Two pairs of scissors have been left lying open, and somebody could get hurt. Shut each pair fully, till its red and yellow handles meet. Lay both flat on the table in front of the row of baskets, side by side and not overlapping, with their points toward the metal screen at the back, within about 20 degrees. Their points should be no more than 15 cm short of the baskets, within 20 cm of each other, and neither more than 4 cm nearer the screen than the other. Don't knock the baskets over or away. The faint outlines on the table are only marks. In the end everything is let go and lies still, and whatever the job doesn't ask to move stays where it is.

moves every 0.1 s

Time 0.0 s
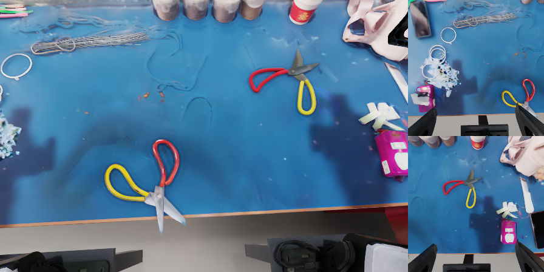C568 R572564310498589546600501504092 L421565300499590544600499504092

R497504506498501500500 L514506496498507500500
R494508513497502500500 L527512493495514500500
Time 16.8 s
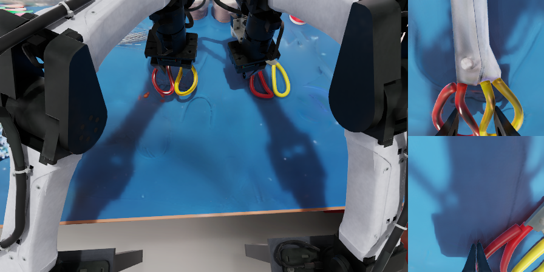C568 R529636344500600500596500528000 L486629341500600501600500492039

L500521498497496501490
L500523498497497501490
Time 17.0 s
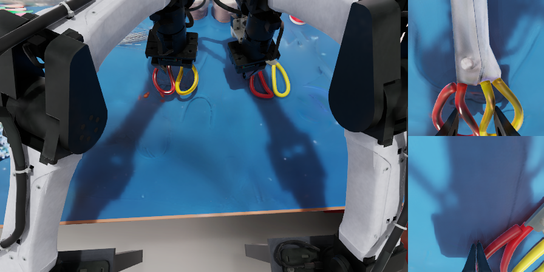C568 R529636344500600500596500528000 L487629342501600502600499493039

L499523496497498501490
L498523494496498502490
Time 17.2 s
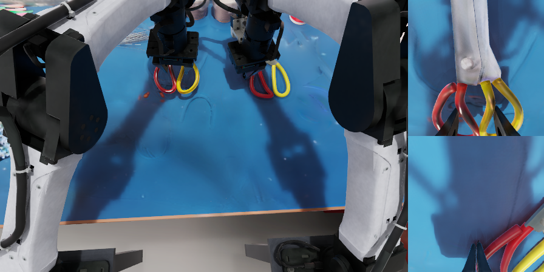C568 R529636344500600500596500528000 L487630343501600503600499493039

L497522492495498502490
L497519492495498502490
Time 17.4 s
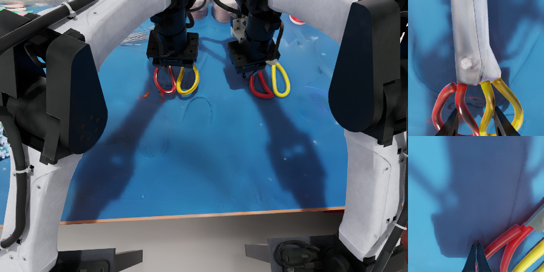C568 R529636344500600500596500528000 L487630343501600503600499493039

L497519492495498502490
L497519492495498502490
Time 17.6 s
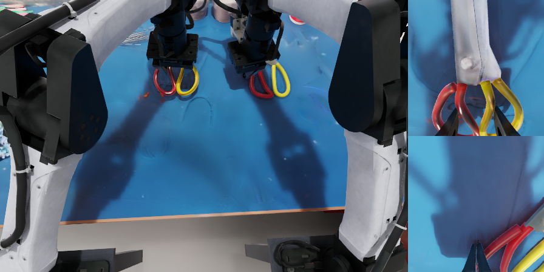C568 R529636344500600500596500528000 L487631342501600503600499494039

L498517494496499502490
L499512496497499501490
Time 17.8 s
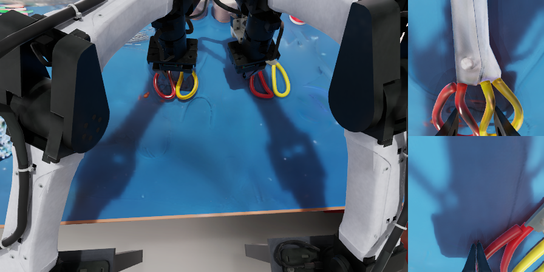C568 R529636344500600500596500528000 L486634341500600500600500495039

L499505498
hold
